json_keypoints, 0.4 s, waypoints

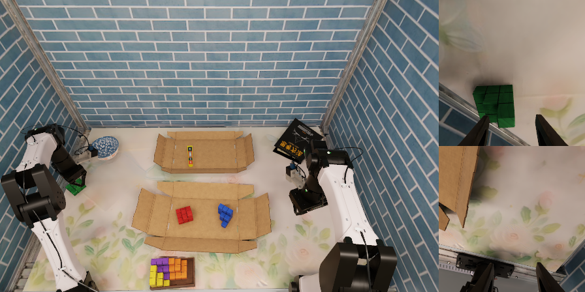R 230 -326 169, -2 0 -100, 34 -94 -1, 44. L 409 468 58, -4 -2 -100, -60 -80 4, 51. Camera -119 -62 895, 64 -1 -77, -1 -100 0
{"right": {"points": [232.4, -326.1, 288.9, 219.5, -295.4, 169.3, 241.5, -355.6, 168.6]}, "left": {"points": [413.6, 470.1, 178.2, 387.3, 439.7, 59.7, 429.8, 496.6, 57.0]}}

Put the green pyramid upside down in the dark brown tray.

{"right": {"points": [232.4, -326.1, 289.1, 219.8, -296.0, 169.4, 241.4, -355.1, 168.8]}, "left": {"points": [414.8, 467.8, 172.3, 394.2, 438.6, 52.3, 436.5, 496.4, 52.3]}}
